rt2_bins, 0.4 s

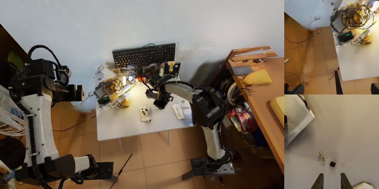R 344 -79 35, 0 0 -100, 80 -60 0, 26. L 275 355 301, 47 -1 -88, 1 -100 2, 94. Camera -106 37 848, 56 0 -83, -3 -100 -2

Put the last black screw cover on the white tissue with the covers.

0 127 129 129 128 128 128 185 128 128 128 128 128 128 0
